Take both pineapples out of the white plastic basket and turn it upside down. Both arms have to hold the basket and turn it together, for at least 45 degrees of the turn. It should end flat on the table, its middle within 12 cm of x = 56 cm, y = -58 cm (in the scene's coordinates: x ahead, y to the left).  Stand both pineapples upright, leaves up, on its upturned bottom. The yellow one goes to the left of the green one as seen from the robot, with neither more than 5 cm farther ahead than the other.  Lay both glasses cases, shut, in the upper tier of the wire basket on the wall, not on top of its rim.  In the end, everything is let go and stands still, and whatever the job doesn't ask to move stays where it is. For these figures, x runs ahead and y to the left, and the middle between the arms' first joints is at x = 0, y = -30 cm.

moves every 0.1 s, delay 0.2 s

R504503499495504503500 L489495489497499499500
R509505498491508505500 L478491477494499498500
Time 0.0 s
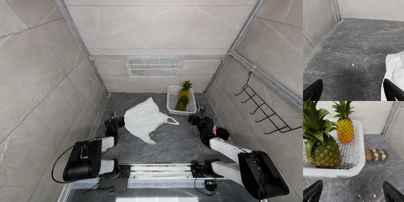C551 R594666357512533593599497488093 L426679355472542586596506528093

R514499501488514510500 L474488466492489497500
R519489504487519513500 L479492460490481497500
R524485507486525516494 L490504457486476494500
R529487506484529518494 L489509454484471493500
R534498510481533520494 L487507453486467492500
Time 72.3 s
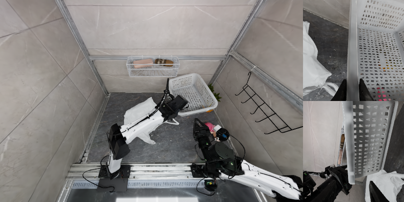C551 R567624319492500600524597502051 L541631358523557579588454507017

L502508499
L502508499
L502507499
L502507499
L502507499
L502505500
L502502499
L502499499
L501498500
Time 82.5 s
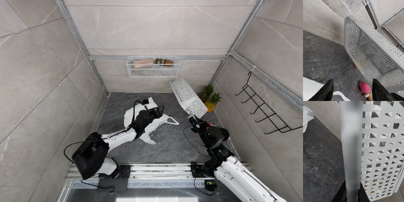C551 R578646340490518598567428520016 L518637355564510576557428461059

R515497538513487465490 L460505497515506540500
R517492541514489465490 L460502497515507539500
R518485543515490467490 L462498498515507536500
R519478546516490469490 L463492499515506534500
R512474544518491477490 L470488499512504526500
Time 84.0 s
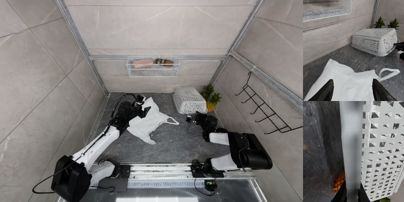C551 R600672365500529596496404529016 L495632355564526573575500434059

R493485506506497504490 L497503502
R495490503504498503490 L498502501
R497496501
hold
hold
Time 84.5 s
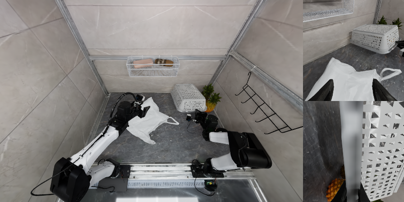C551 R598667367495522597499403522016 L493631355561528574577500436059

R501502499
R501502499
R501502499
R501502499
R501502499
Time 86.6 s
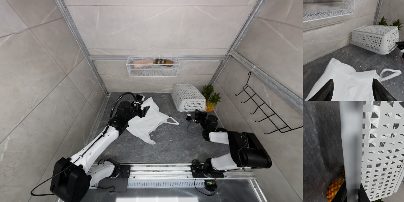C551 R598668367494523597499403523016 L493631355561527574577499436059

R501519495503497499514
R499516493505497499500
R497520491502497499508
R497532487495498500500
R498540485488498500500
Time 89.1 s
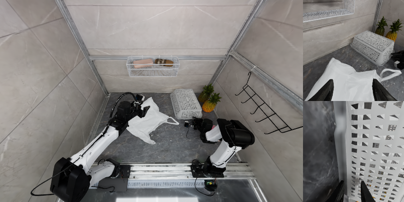C551 R599694364493543590497410543025 L493631355561527574577499436059

hold
hold
hold
hold
hold
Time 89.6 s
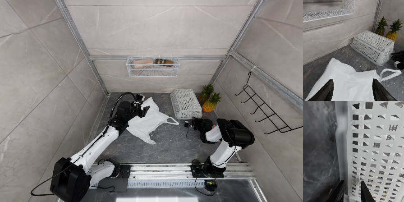C551 R599694363493543590497410543025 L493631355561527574577499436059

hold
R500494491498500501500
R500489482496500501500
R503479477496504505507
R506470479496507507507
R514472488495517516527
R520479494493526525523
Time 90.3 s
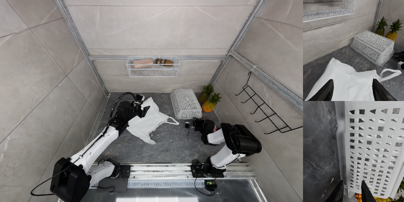C551 R599689359493543590498410543029 L493631355561527574577499436059

R525483499493533531534
R527478505495536534523
R528471507499538534526
R528467508501539534514
R526468507503540534512
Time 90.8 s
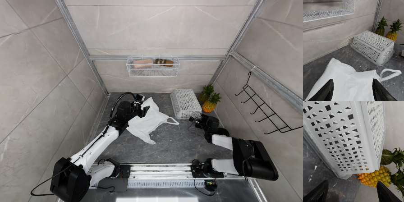C551 R606677359509545589535415540078 L493631355561527574577499436059

R525469507505540534505
R525469507507540533500
R526468507509541533500
R526469510512541532500
R525473512513541531500
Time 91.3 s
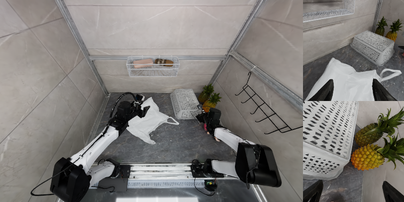C551 R616665364531548582576435509093 L493631355561527574577499436059

R525479514514541530500
R524481516515541529500
R524480518517539526500
R523479518518538524500
R518482515515530518500
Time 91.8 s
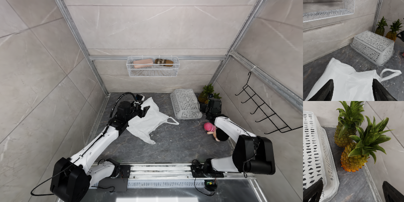C551 R625655372551550570586467461093 L493631355561527574577499436059

R513483512512523513500
R507488504508515508500
R503491500504509505500
R501493498502506503500
R501492499502504501500
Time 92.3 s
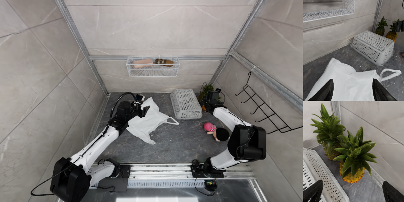C551 R631651379561550561574490433093 L493631355561527574577499436059

R500491500502503500500
R500491500
R500492501
R501494500
R501497500
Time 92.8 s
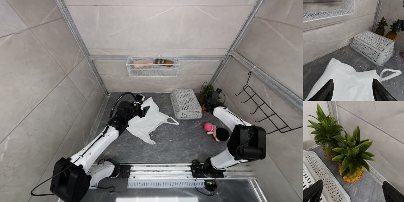C551 R631650378563550559572492431093 L493631355561527574577499436059

hold
hold
hold
hold
R507504510501499500500
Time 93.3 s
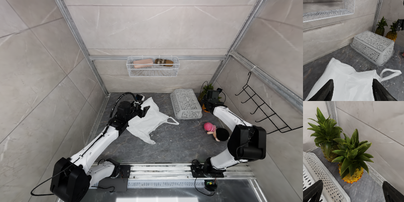C551 R631649378563550559571493430093 L493631355561527574577499436059

R514509519
R522516528501498500496
R528522532
R529521531502497500490
R526517530502497500492
R522512527503497500489
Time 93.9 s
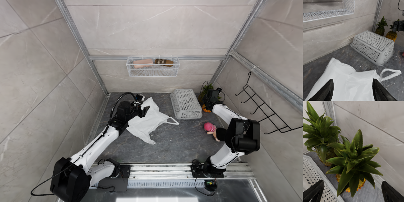C551 R637656385564551557570492429088 L493631355561527574577499436059

R520509525503497500493
R513505517502497499500
R508502510502498499500
R503500506502498499500
R502499505502498500500
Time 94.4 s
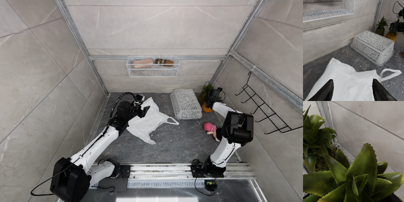C551 R645662393564551557570492429076 L493631355561527574577499436059

R502500504
R502500504
R502500503
R502501502
R502501501
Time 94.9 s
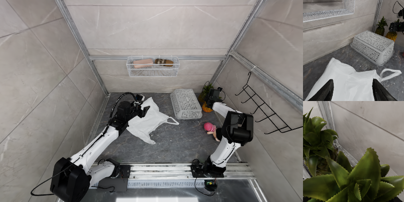C551 R645661394563550559571493430076 L493631355561527574577499436059

hold
hold
hold
hold
R500500500500500500464
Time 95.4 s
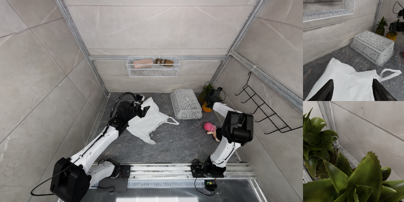C551 R646661394563550560572493430076 L493631355561527574577499436059

R500500500500500500464
R500500500500500500480
hold
hold
hold
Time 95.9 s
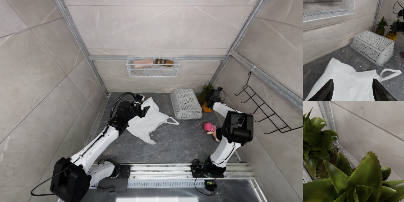C551 R646661394563550560572493430041 L493631355561527574577499436059

R500500500500500500460
R500500500500500500460
R500500500500500500470
R500500499500500500471
R500500499500500500472
hold
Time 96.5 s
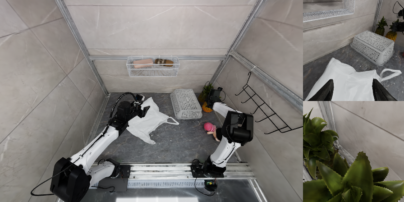C551 R645661394562550560572494431029 L493631355561527574577499436059

R500501499499500500490
R500503498
R499491495497500500490
R498480492496500500490
R497457490495500500490
R497434489497500500490
R492412491501498500490
R488400492504495499490
R471404497504486499490
R456416501503478499490
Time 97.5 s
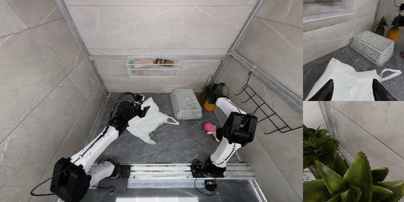C551 R645648394561555557572490432029 L493631355561527574577499436059

R439432506501472499490
R427441511501468500490
R419452513502466500490
R417460515503467500490
R415477516502468500490
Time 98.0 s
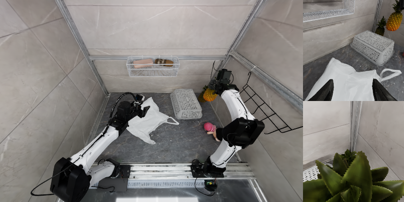C551 R629621399544551574588492453029 L493631355561527574577499436059

R414487517501468500490
R414498520500469501490
R416506520500470501490
R423508519501473501490
R429506517502476501490
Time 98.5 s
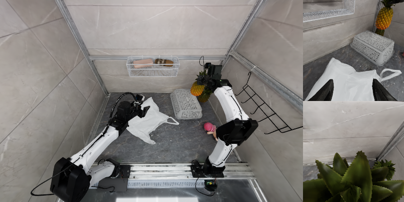C551 R598615407512550586599493490029 L493631355561527574577499436059

R451506513505483501490
R470507508507490501490
R486513504507495501490
R493516501507497501490
R495507498508498501490
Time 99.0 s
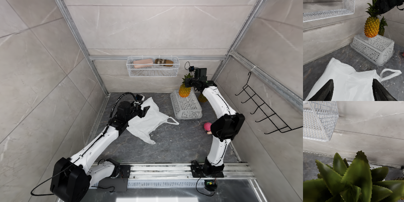C551 R577627413492555583599494514029 L493631355561527574577499436059

R495502496508498502490
R496502495505498501490
R495502496502498501490
R496502496
R496502495
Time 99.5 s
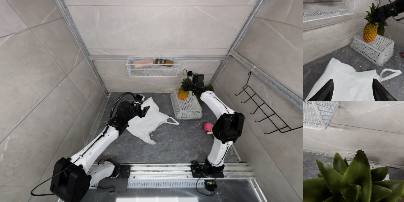C551 R577634413491550586599493514029 L493631355561527574577499436059

R496502495
R496502495
R496502495
R497502495
R497502495
R498502496
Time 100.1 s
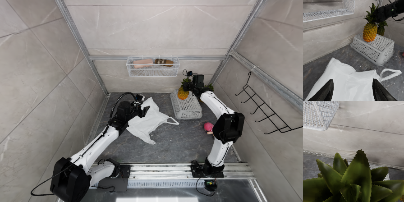C551 R577634413491549586599493514029 L493631355561527574577499436059

R499502496
R499502497
R499502497
R500502497
R501502498
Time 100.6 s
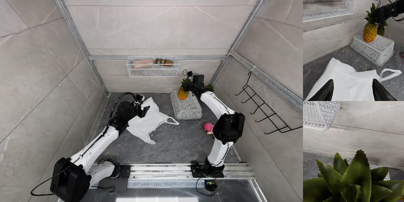C551 R576634413490549586599494515029 L493631355561527574577499436059

R501502498
R501502499
hold
hold
hold
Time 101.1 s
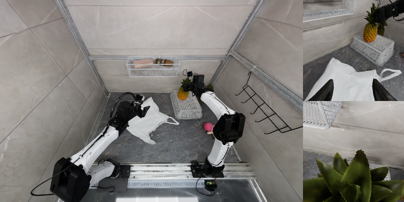C551 R576634412489550586599494516029 L493631355561527574577499436059

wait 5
R501492501500501500540
R501484502500501500540
R500483503501500500540
R499476508505500501510
R500475498506500501505
R502472485505500500500
R504461472507501501500
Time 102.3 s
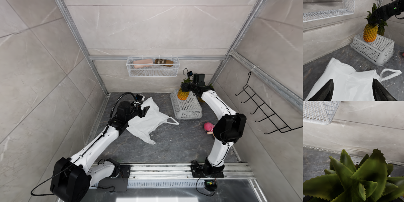C551 R576634410489555583598494516075 L493631355561527574577499436059

R506449462509501501500
R519457462511504501510
R533475465511507501510
R551501478509511501514
R567512493509515500509
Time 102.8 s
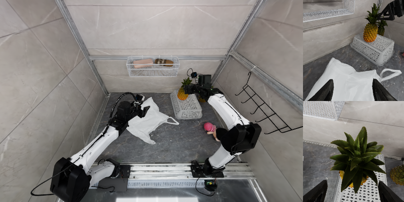C551 R579627394490556582599494516082 L493631355561527574577499436059

R573510516510516500505
R572505530512516500500
R571500541514515499500
R572509545512514498500
R571514545510513498500
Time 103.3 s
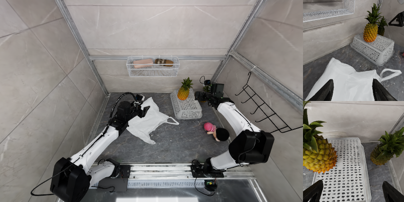C551 R606638388507558581600494495092 L493631355561527574577499436059

R570508545511513497500
R557497540513510497500
R545492535513508496500
R527485527513504496500
R516480523512502497500
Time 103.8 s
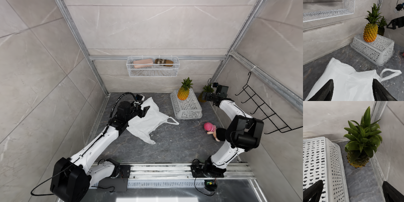C551 R632653397522560577597494477092 L493631355561527574577499436059

R510478520511501497500
R509478519511501497500
R509479518510501497500
R509481518510501497500
R508483516509501497500
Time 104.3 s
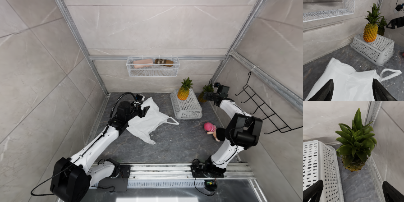C551 R635654400523558578597494475092 L493631355561527574577499436059

R506488511507501498500
R503492506505500499500
R502495503
R501497502
hold
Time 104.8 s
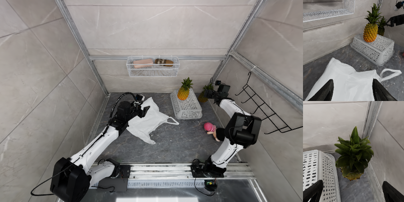C551 R637649404525551582596494474092 L493631355561527574577499436059

hold
R499502499
R499502499
R499502499
R499502499
R499502499
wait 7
R502507511
R506513522
R510519535
R511522540
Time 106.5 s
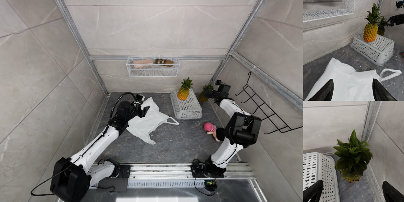C551 R638650405526550583596494474092 L493631355561527574577499436059

R510519539500500500490
R509515536500500500490
R509511531500500500487
R508510527500500500492
R504507516500500500495
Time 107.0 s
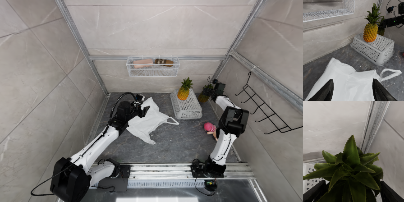C551 R643659421526550583596494474082 L493631355561527574577499436059

R501506507
R499503501
hold
hold
R499500501499500500464
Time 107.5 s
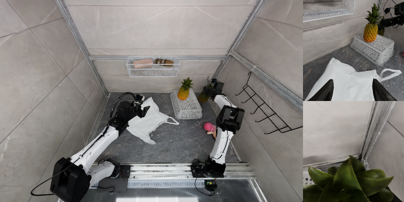C551 R644661426526550583596494474076 L493631355561527574577499436059

R500500501499500500464
R500500501500500500481
hold
R500502500
R500502500
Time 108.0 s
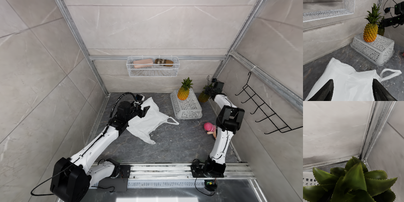C551 R644661426526550583596494474041 L493631355561527574577499436059

R500502500500500500460
R500502500500500500460
R500502500500500500471
R500502500500500500472
R500502500500500500472
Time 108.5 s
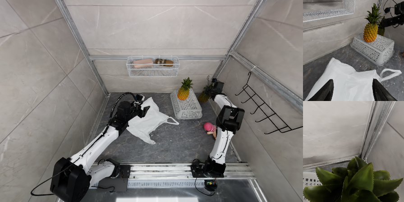C551 R644661426526550583596494474029 L493631355561527574577499436059

R500502500500500500472
R500503499499500500490
R500504499
R499493496497500501490
R498481493496500501490
R497456490495500501490
R496432489496500501490
R491411489501498500490
R485403488504496499490
R469414479504492499490
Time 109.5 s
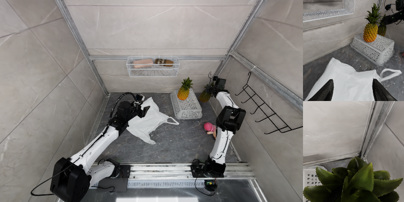C551 R644652424525555580596494474029 L493631355561527574577499436059

R454421472503488499490
R441436471503486499490
R435435472505486498490
R429440475508488498490
R426449479509490498490
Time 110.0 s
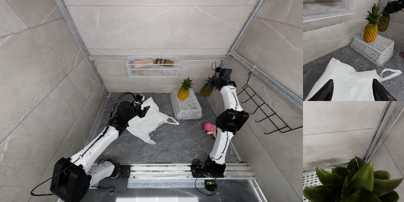C551 R633632420518555581598495482029 L493631355561527574577499436059

R442468484509492498490
R461479491510495498490
R486488495511499498490
R502490496512502498490
R505491495511502498490
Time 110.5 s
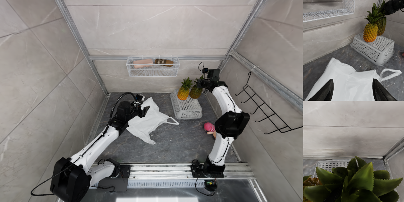C551 R606633415505558582600495497029 L493631355561527574577499436059

R504504494507502499490
R504503496504502499490
R504502495
R503503495
R503503494
